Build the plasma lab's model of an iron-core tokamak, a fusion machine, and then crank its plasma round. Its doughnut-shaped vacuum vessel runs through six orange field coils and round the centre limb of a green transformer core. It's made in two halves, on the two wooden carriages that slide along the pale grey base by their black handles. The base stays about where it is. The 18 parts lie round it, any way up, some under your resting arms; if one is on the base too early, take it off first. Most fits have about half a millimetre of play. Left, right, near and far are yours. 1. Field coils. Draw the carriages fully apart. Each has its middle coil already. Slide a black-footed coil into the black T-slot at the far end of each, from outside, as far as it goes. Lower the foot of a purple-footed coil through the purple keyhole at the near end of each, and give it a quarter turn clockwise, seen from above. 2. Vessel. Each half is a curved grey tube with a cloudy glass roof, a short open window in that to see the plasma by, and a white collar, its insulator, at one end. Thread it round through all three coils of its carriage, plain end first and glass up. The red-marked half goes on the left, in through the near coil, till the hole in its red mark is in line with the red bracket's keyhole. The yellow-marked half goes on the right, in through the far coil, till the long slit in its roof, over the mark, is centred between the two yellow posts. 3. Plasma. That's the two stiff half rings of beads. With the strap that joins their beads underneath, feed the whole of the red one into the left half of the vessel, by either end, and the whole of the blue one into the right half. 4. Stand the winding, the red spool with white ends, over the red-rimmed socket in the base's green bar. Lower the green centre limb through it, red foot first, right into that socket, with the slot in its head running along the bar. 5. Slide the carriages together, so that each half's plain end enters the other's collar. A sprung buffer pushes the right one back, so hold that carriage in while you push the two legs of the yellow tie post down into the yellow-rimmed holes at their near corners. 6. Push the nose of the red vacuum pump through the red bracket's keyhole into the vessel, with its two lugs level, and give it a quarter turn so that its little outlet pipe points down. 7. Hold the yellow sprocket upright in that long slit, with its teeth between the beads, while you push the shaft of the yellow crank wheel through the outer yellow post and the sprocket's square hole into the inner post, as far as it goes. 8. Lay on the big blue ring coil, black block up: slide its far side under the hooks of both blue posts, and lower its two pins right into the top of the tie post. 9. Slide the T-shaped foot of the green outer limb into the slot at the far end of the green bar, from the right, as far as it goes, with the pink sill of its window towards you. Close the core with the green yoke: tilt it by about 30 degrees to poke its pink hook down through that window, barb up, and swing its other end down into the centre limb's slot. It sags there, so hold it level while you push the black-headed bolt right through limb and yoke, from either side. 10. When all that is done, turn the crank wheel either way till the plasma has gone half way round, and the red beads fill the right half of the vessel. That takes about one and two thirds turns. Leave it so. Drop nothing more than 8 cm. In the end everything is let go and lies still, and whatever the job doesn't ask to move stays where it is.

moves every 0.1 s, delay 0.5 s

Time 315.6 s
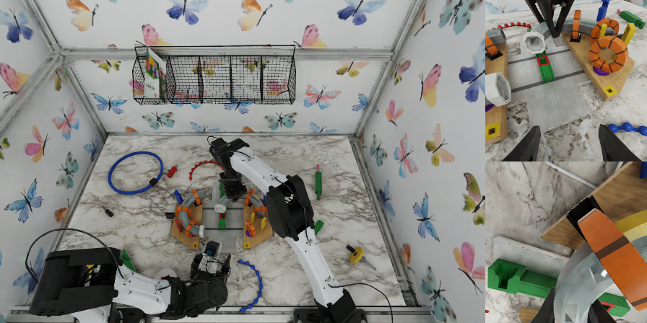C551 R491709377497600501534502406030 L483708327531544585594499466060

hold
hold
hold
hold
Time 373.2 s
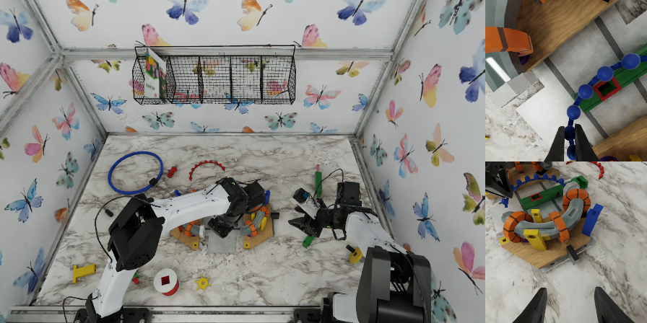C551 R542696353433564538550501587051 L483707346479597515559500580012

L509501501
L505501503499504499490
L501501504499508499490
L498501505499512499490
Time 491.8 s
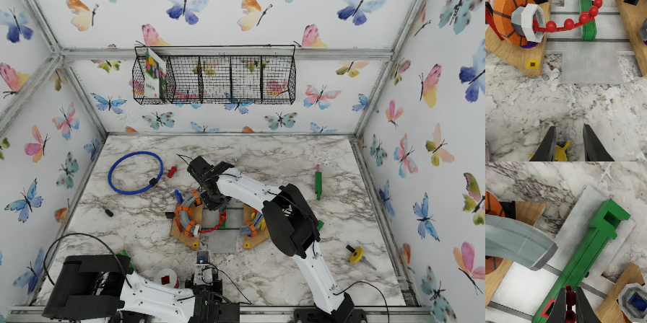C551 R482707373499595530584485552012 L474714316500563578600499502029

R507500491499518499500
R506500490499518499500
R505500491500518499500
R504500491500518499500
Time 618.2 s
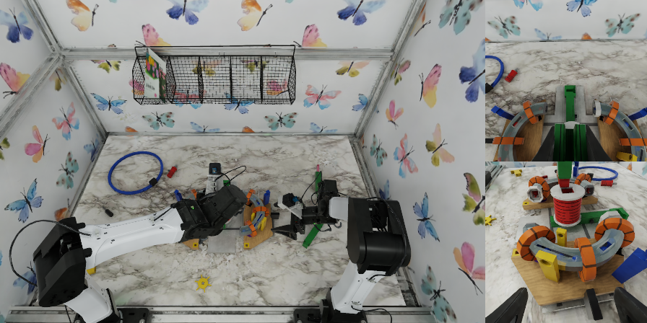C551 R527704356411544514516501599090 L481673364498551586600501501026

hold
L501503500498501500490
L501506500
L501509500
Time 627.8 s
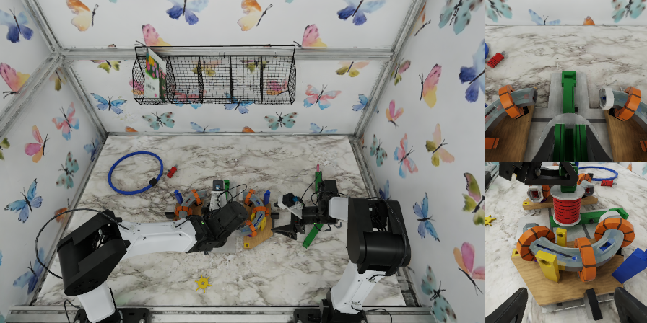C551 R527704356411544514516501599090 L482694365499552586600499502026

L500500499500500500522
L500500500500500500522
L499499500500500500519
L498496501
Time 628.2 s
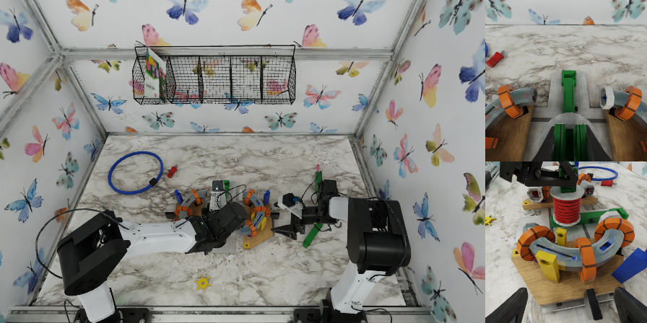C551 R527704356411544514516501599090 L482694365499551586600499502026

L497495502
L497495502
L497495502
L498495501
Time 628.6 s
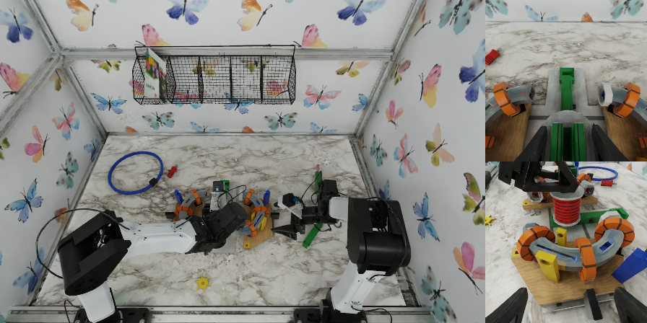C551 R527704356411544514516501599090 L483695364501553585600498500047

L498495501
L498495501
L499496501
L499497501
L500497500
L500497500
L500497500
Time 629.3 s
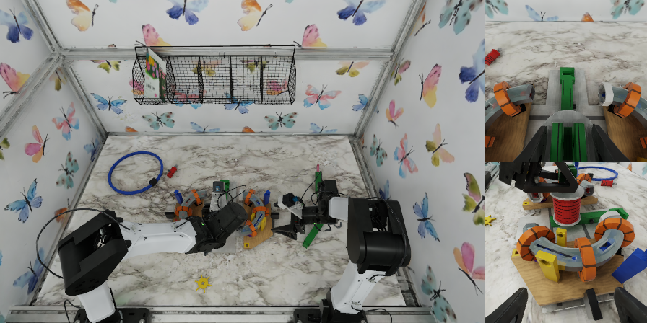C551 R527704356411544514516501599090 L482695364500553585600499501047

L501498500
L500498500
L500498500
L500498500
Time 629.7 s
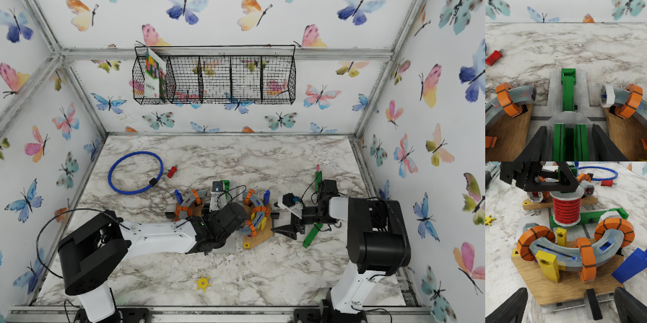C551 R527704356411544514516501599090 L482695365499552585600499502047

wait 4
R501501502500500497460 L500499499
R501501505500499495460 L500499497
R504501509499499489460 L500496492
R505503510498498484480 L500494488
R507504507496496479489 L499488483499500502500
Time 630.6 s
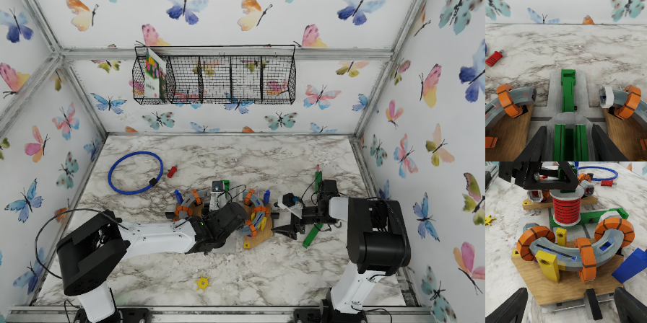C551 R527704356411544514516501599090 L482694365499552586600498502047

R510506504494495476500 L500485478498501503500
R513505499493494475500 L501474482495504505500
R514506495491494475500 L502463489494506507500
R511510489490495481500 L502467495494506506500
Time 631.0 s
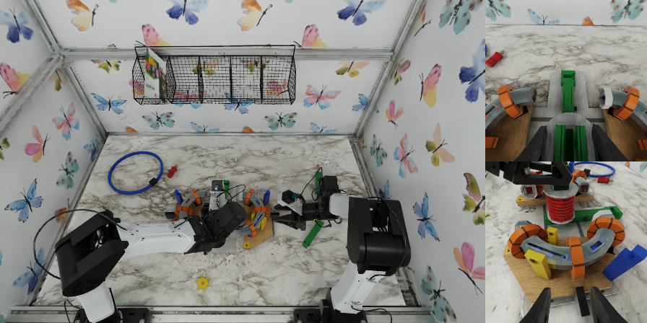C551 R528703360415550516517497599033 L482692364500551586600498502047

R511510487490494483500 L500469495492509508500
R511511485490494484500 L496473493489512512500
R511507488491494483500 L496469495488514513500
R508508488492494485500 L491463495488515512485
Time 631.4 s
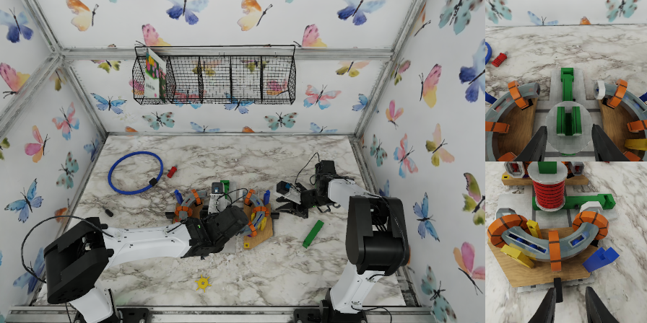C551 R531700365426566514512493599032 L482687359501553585600500499047

R505511488492494487500 L488463492488516512485
R504514488491495489500 L486467489488516513491
R500518489492496492500 L478476492486518515500
R496521491493497495500 L471484496485519517500
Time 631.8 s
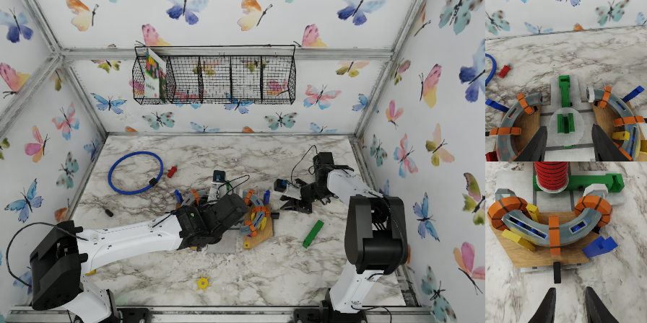C551 R535699365439579509507494600032 L483672359505557582599505490047

R495521491494498497500 L463501503484518518500
R495520492495499498500 L464512507483518517500
R497518492495499498500 L472518506485517515500
R497517492495500499500 L474519507485518512500
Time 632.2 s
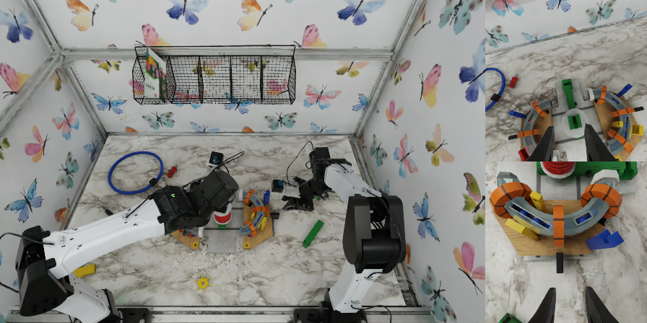C551 R536699365448585504502496600032 L480657358511563577597512477032

R498515492494500499500 L475518508486518509500
R498515492494500499500 L472518510486518508500
R498514491494500499500 L471518508487519507500
R498514492494500499500 L471519505487521505500
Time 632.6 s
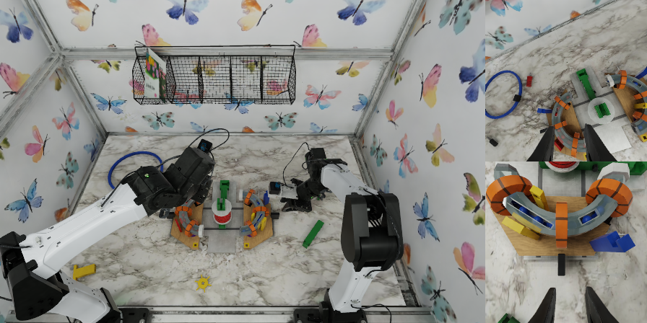C551 R535701364450586503500496600032 L465657362507574567591524465032

R498512492494500500500 L470520504487521504500
R499507495496500500500 L482517500489517502500
R500503497 L483516497490518500500
R500500498 L480517497490520499500
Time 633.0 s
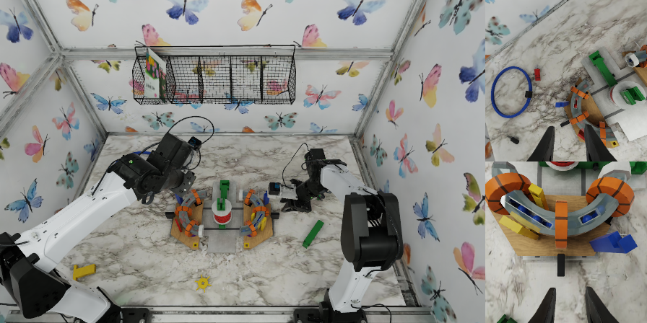C551 R535701364450587504500496600032 L455660367506580559585527454032

R500500498 L470518498489521498500
L479514498492516498500
L483515495493519496500
L482517494493522494500
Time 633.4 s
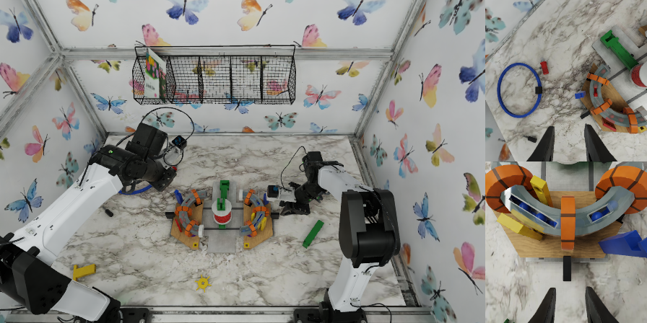C551 R535705363450587500500500600032 L442664370509586551576527441032

L479517493493521493500
L483523494493523493500
L496531492492528492500
L508544491490531492500
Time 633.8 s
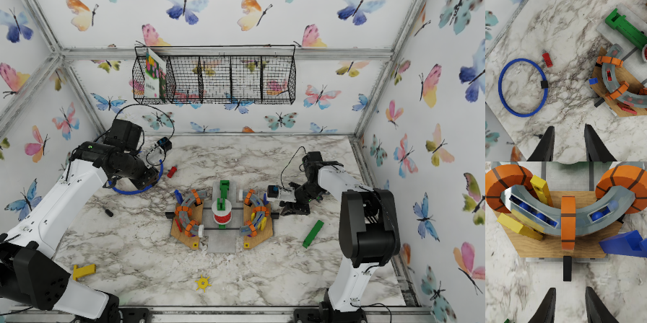C551 R535705363450587499500501600032 L431666371512588546570525433032

L515550490489532492500
L521550488489532491500
L522547488490531490500
L520544486492529489500
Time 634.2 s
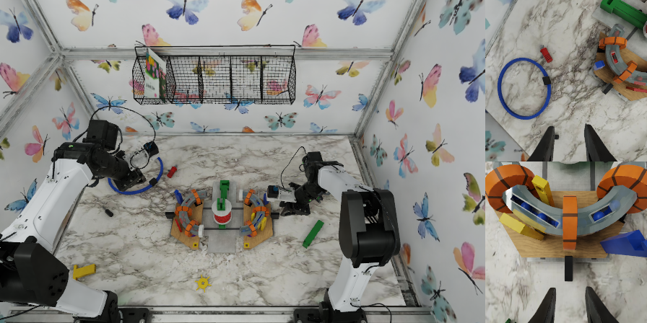C551 R535705362451587499500501600032 L421669371521589541559522422032

L519540485493526488500
L516530487494520488500
L516525490495516489500
L515521492496512489500
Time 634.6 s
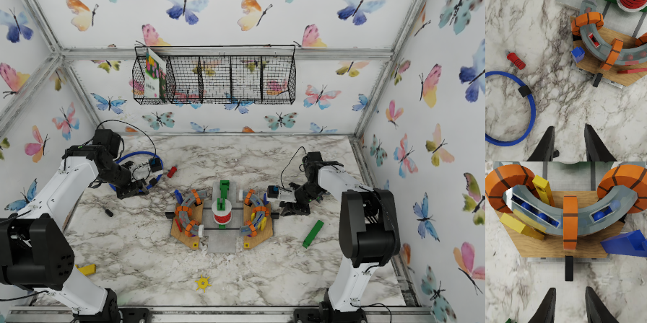C551 R535705362451587499500501600032 L423685368533592521532511406032

L515521491495510489500
L514518491495508490500
L514515493495505491500
L515513494495503492500
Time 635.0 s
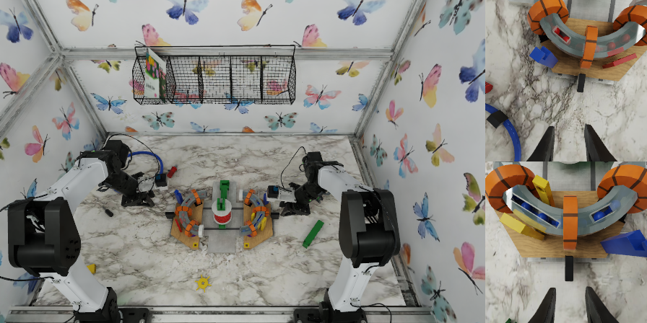C551 R535705362451587499500501600032 L426695365540591509511505401032

L515513494495502492500
L515514493495502492500
L514512493494502492500
L515511493494502493500
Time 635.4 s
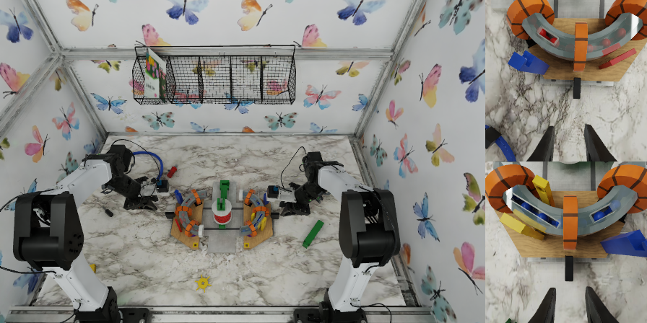C551 R535705362451587499500501600032 L427700364543590506503505400032

L516511494494501493500
L515510493494501493500
L513509492494501493500
L512507492493500493500
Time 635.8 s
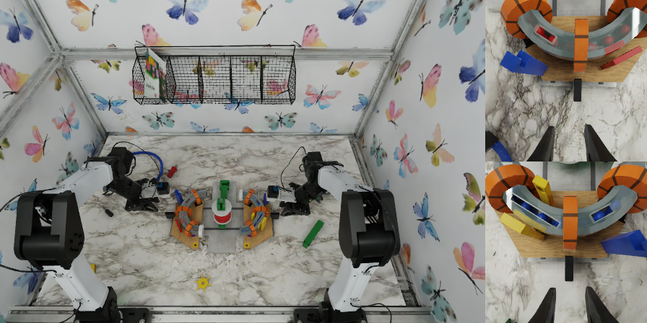C551 R535705362451587499500501600032 L428702365543590507503506400032

L511507492493500493500
L511507492493500493500
L512506492493500493500
L510505492494500494500
